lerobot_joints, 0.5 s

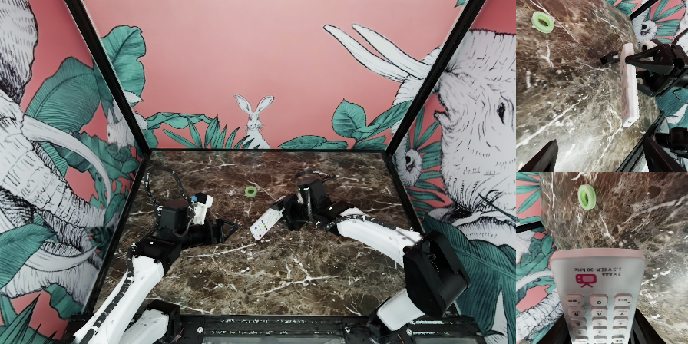R joints 35 91 59 -12 -19 85, 323 -14 148, 37 65 -66, -51 -45 -73, 48. L joints -12 53 35 -23 36 -27, 243 145 185, 46 -71 -53, -26 -68 69, 76. Camera -121 44 903, 63 1 -77, 1 -100 0
{"right_j1.pos": 34.6, "right_j2.pos": 91.2, "right_j3.pos": 58.9, "right_j4.pos": -11.7, "right_j5.pos": -18.8, "right_j6.pos": 84.7, "right_grip.pos": 52, "left_j1.pos": -12.5, "left_j2.pos": 52.5, "left_j3.pos": 35.5, "left_j4.pos": -23.1, "left_j5.pos": 35.5, "left_j6.pos": -26.9, "left_grip.pos": 82}

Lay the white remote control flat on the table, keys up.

{"right_j1.pos": 43.8, "right_j2.pos": 118.9, "right_j3.pos": 95.4, "right_j4.pos": -62.0, "right_j5.pos": -1.3, "right_j6.pos": 83.1, "right_grip.pos": 7, "left_j1.pos": -16.2, "left_j2.pos": 41.3, "left_j3.pos": 32.1, "left_j4.pos": -27.0, "left_j5.pos": 10.1, "left_j6.pos": 6.4, "left_grip.pos": 82}
